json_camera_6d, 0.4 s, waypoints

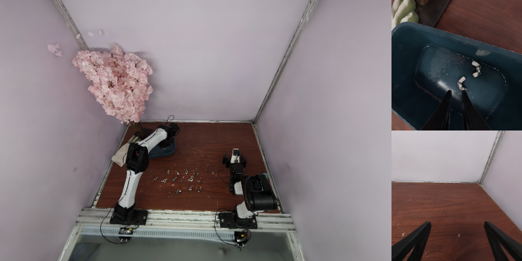R 255 164 921, 16 -60 78, 99 6 -16, 93. L -248 114 1038, -39 42 82, 82 -25 51, 19. Camera 930, -1 -63 -77
{"right": {"position": [0.255, 0.164, 0.921], "rotation": [-0.049, -0.795, -0.604, 0.985, 0.060, -0.160], "gripper": 0.093}, "left": {"position": [-0.248, 0.114, 1.038], "rotation": [-0.423, -0.871, 0.250, 0.820, -0.250, 0.515], "gripper": 0.019}}

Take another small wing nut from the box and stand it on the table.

{"right": {"position": [0.255, 0.164, 0.921], "rotation": [-0.050, -0.795, -0.605, 0.985, 0.060, -0.160], "gripper": 0.093}, "left": {"position": [-0.250, 0.123, 1.054], "rotation": [-0.414, -0.879, 0.234, 0.830, -0.259, 0.494], "gripper": 0.018}}
